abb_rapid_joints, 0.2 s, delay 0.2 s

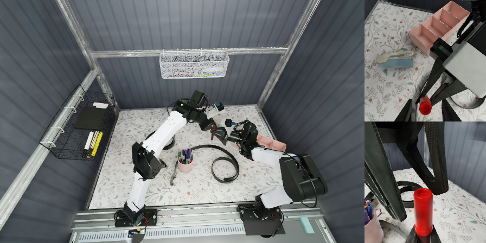R joints 11 87 38 40 -50 -10, 363 -110 208, 49 87 -10, 87 -49 5, 14. L joints -40 123 132 -60 26 26, 359 -102 268, 15 -71 -69, -97 -23 2, 33. Camera -121 69 871, 64 -1 -76, -4 -100 -2
T_ROB_R: MoveAbsJ [10.8,86.6,37.8,39.9,-50.1,-9.8], vmax, fine, tool0;
T_ROB_R: g_MoveTo 13.5;
T_ROB_L: MoveAbsJ [-40.0,122.8,131.9,-59.8,25.7,26.1], vmax, fine, tool0;
T_ROB_L: g_MoveTo 33.5;

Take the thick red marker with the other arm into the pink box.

T_ROB_R: MoveAbsJ [-7.5,83.8,41.6,20.1,-62.8,-20.8], vmax, fine, tool0;
T_ROB_R: g_MoveTo 7.1;
T_ROB_L: MoveAbsJ [-32.5,108.7,119.5,-63.6,30.4,33.0], vmax, fine, tool0;
T_ROB_L: g_MoveTo 33.8;
